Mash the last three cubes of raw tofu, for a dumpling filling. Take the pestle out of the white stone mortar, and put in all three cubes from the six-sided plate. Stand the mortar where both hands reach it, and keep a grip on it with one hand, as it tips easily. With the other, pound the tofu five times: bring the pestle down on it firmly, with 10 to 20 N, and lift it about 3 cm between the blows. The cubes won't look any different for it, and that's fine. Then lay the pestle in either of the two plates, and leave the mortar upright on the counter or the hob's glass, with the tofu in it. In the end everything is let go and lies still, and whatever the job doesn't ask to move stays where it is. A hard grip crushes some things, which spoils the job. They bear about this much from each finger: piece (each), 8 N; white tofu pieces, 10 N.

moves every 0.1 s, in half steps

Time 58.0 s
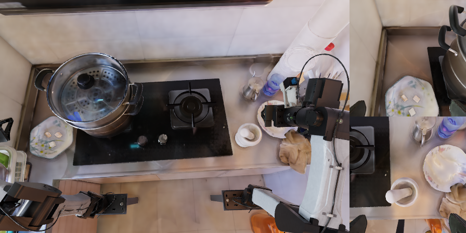C568 R589656316499589546600499503092 L353656309498556583600499503092

R498510494498502501500 L502506503497502499500
R497518488 L506514506494504502500
R497536478496508501487 L512534511485508503487
R496542469496512501487 L519552518477514506487
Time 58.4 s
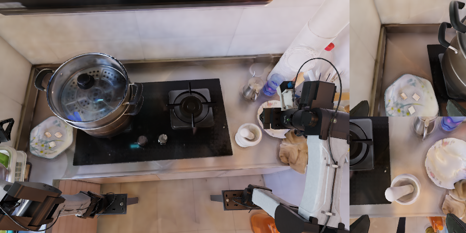C568 R589662314499591542600501501083 L354658310499559581600499501083

R497558456496520501479 L529586522462520511479
R496574455496526501484 L535612520451524516485
R500582454496534498477 L534632511438528522478
R505582458498540497484 L529640500431528527484
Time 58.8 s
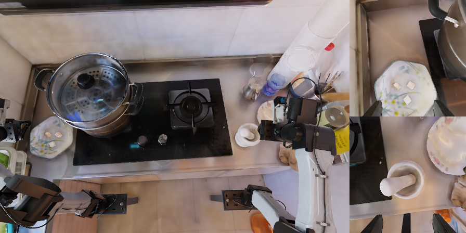C568 R588676306503593537599501490053 L362674314506577563599503487054

R510568469501542497483 L512628489432524531483
R516554477503542498490 L501612480436520534490
R518532491508540497492 L482580473446512534492
R515518497509536496500 L472558473455508533500
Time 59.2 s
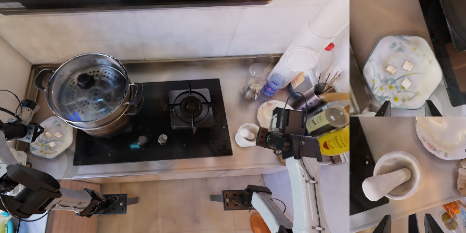C568 R590687303510593536596500471038 L364691312500593536596510474038

R510502501509524496500 L472532480471504525500
R507496500508516497500 L482518488484502516500
R506492501506508498500 L489510495491502508500
R503492501505504497500 L494506499496504505500
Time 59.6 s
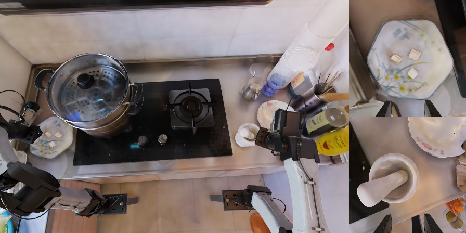C568 R590688303513592536593501464037 L361693309493596527595515473037

R503492501505502497500 L498504501
R503492501505502497500 L499504503
R501492502 L499504503
R501496502 L501504502
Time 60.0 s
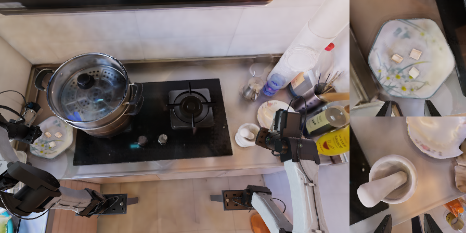C568 R591687303515592537593500463037 L361693309492596527594516471037

L501504502
hold
hold
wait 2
R501514494500504500500 L496506505497502499500
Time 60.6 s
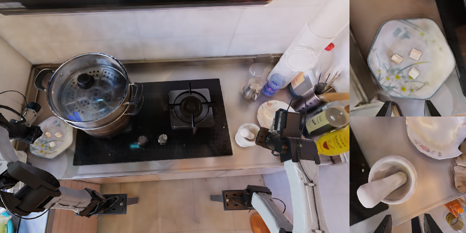C568 R591687303515591538593500463037 L361694309493596527594515470037

R502530489498506501500 L493510507496504501500
R507562481499514503500 L481522515491514501500
R511586481504522502500 L470524523491522504500
R519588497506530501500 L459530532486538507500
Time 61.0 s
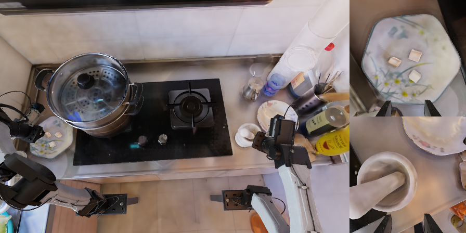C568 R592697302517590540590502457037 L358700312496598521592512463037

R524578515507536500500 L454534536482548509500
R526558528500532500500 L456540532480556513500
R525552527489528502500 L460546522479560512500
R518540517487518502500 L467542512481556511500
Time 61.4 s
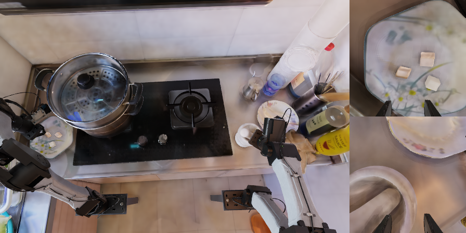C568 R595707307522590538584502445037 L352711316498599511578508438037

R514530507487514502500 L472538505482548509500
R512514504493508500500 L476522504491536511500
R511504505496506501500 L475510510496526512500
R508498504 L480496509501516509500
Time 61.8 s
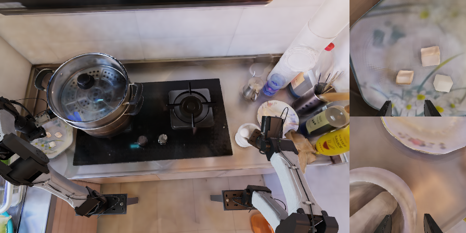C568 R595710307523591533582500443037 L350716316497600504567505426037

R508498504 L487494506502508506500
R508496504 L490492507501504504500
R508496504 L492492506
R508496504 L492492506
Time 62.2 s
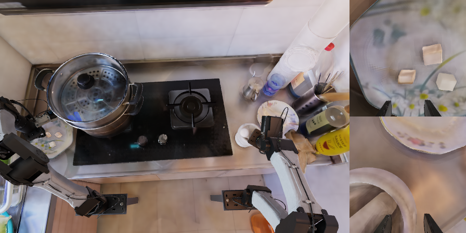C568 R595710307523592533582500442037 L349717316496600504564506423037

R506494506 L492492506
R503494505 L492492506
R502494503 L493492504
R501496502 L497494502
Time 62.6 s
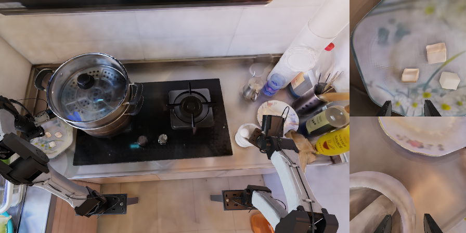C568 R596710307523592533581500442037 L348716317494600505563507423037

hold
hold
hold
hold
R500502500500500500463
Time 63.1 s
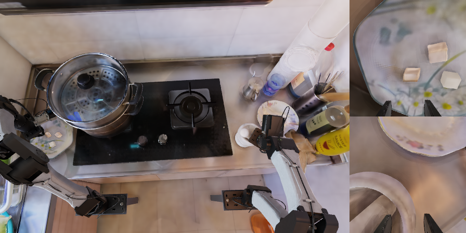C568 R596710307524592533581500442025 L348716317494600505563508423037

R500504500500500500463
R500504500500500500487
R497502502501500502489
R497494507503500501489
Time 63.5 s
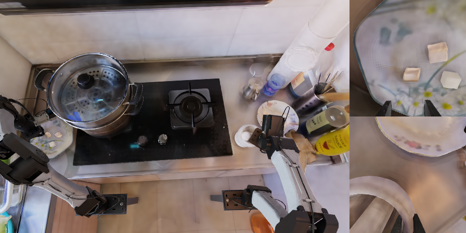C568 R596710307524592532581499441012 L348716317494600505563508423037

R498484511506500501489
R496466515507496500490
R493446522510494501490
R483436528512482499490
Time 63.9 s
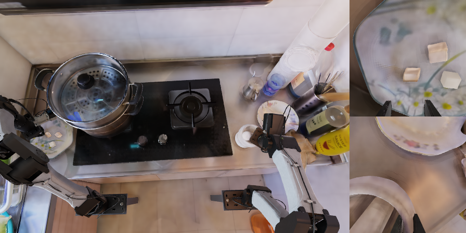C568 R596707307524592531581498441012 L348716317494600505563508423037

R474434529512470499490
R457448526508450502490
R440458529505432504490
R421462534505414504490
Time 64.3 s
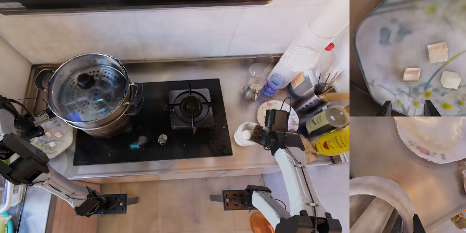C568 R593701309519592534591497458012 L348716317494600505563508423037

R410466539506404506490
R401472540506398506490
R396480539503396508490
R389484536503394508490
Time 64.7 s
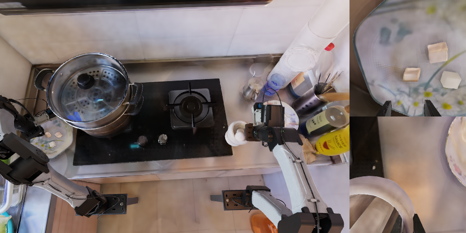C568 R582699315502593537600497503012 L348716317494600505563508423037

R385484534504392509490
R379486528507392510490
R377488525505394511490
R374490520506394513490
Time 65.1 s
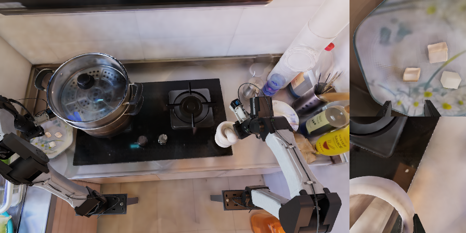C568 R567700319484594530586499550012 L348716317494600505563508423037

R373490515506396513490
R373494508507398514490
R372496504506400516490
R382496497506406516490
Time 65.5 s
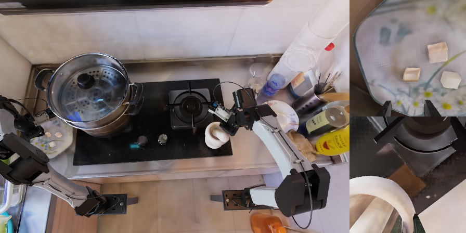C568 R553702321473594519559501581012 L348716317494600505563508423037

R390494494506412516490
R411490490506426516490
R428488486505436518490
R448486487504456517490
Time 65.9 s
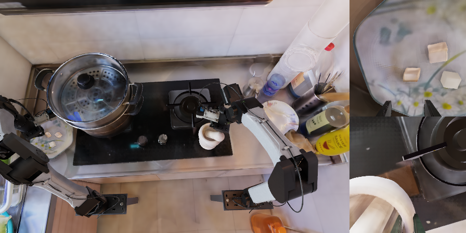C568 R541704322466594508523501597012 L348716317494600505563508423037

R459484489504470517490
R464484490503480515490
R466484489500486514490
R466484489498488516490
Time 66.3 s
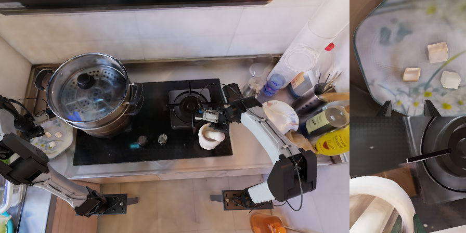C568 R540703321465593507517499599012 L348716317494600505563508423037

R467484491498490516490
R472488490499492513490
R480492492498494508490
R489496495499498506490
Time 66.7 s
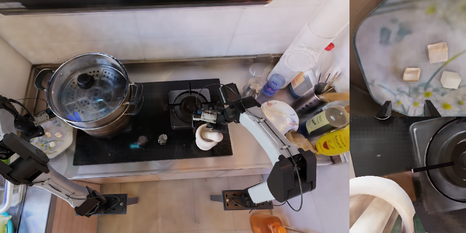C568 R537702320460592505513501599012 L348716317494600505563508423037

R496496498
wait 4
R503504498 L500510500
R504510495497500499490 L502518499498500497500
R506522491 L507538496493500493500
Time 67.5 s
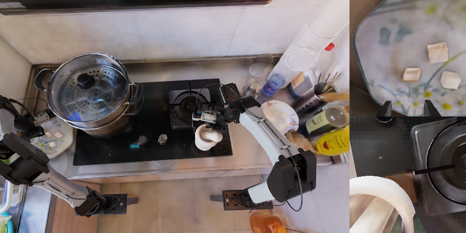C568 R536702320459591504512501599012 L348716317495600505564507423037

R507532488494500499490 L507558496491498489500
R507542488493500497490 L505564497489498488500
R507548488493500497490 L503558498491498489500
R506546494496500498490 L500540500494498494500
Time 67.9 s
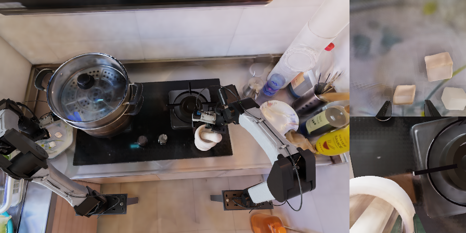C568 R536704320459591505512500599012 L349726316501600498564498423037

R506542494 L499526503498498497500
R506534494496500498490 L499516503499498498495
R506528494 L499514503499498498495
R506524491 L498514501499498498495
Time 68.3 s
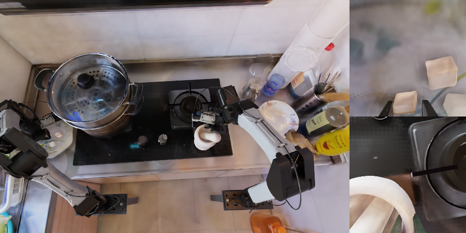C568 R536706321458591506512499599012 L349728316502600497564497423032

R508522490 L499512503500498500495
R508524490496500498525 L498510501500498500495
R507524488495500496525 L499508503500498500495
R508526490495500496518 L501508502500498500495
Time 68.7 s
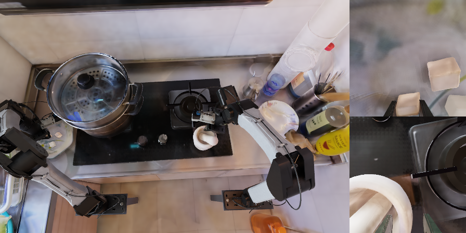C568 R535706321457590506512500599035 L349728316502600497564497423024

R511526491495502496500 L500510500500498500495
R511518491499502496500 L500510500500498500495
R512508492502502496500 L502508499499498498495
R511480495508502497500 L503508498
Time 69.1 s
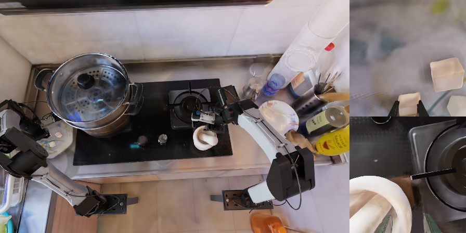C568 R535705321456590506512499599036 L349728317501600498564497423018

R511452498514502500500 L503508498
R514426488518508502506 L503508498
R515410480519514504506 L503506498
R525416452514530507517 L503498498500500500500
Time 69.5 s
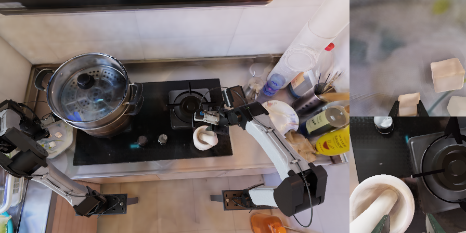C568 R536692318453587516516491598045 L349729317501600498564497424018

R532432430508542509515 L503490498503500501500
R538470402499560510524 L502470499506500506500
R543502389489574512517 L502450499510500508500
R545524402485586513521 L502428499512500511500
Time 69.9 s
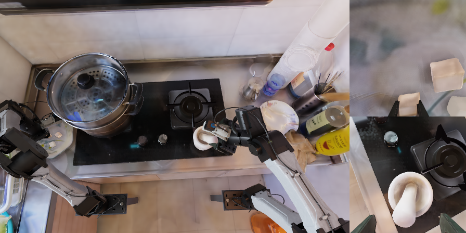C568 R539681301449580532539489591075 L349728317501600498564498424018

R545530424484592516514 L500410500514500514500
R555538460482600512511 L499410503514500514500
R567544489478606507505 L500420500513502513500
R557542510483582500500 L503444498510502508500
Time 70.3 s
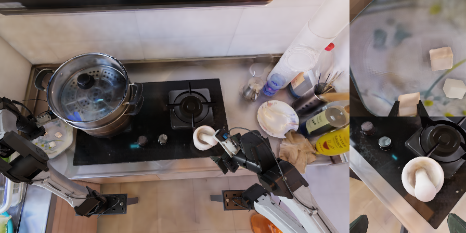C568 R542680291453576544568500573089 L348720317496600504565506424018

R546540515488556493500 L505460497506502506500
R534538515493534490500 L505466497505502504500
R528534510497522488500 L505464497505502504500
R524532508497516488500 L503464498505502504500
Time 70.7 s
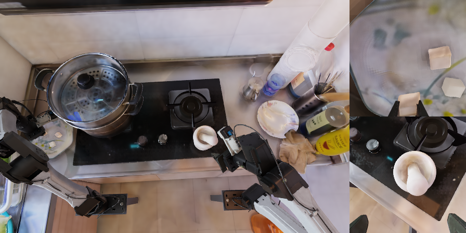C568 R545682292460578549581505558089 L348719317495600504565506424018

R523532509498512487500 L503464498505502504500
R519524507499510488500 L502468499506502506500
R513514505502506492500 L502478499
R506506506 L502492499
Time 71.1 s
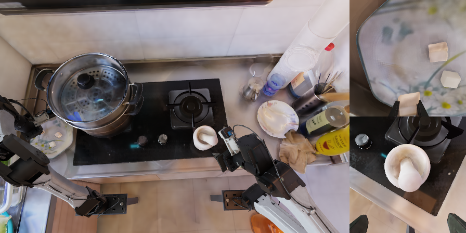C568 R548685292466580550584501554089 L348715317492599507564510424018

R502502503
L502504499
L502504499
L502504499
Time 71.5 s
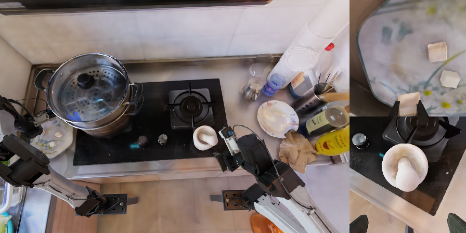C568 R548685293467580551584500554089 L348715317493599507564510424018

hold
hold
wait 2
R501520512492498496500
R503540522486498493500
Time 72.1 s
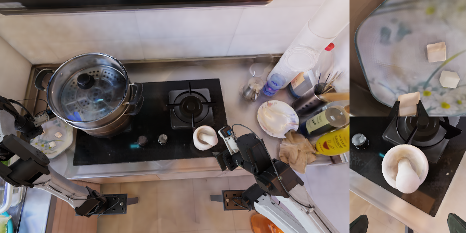C568 R548687294468581550584500554089 L348715317493600507564510424018

R494552531484488491500 L505498489
R483548533487476495500 L510494479499500498500
R473542521492470498500 L519484453496504498500
R468544507494468502500 L526470434497508499500
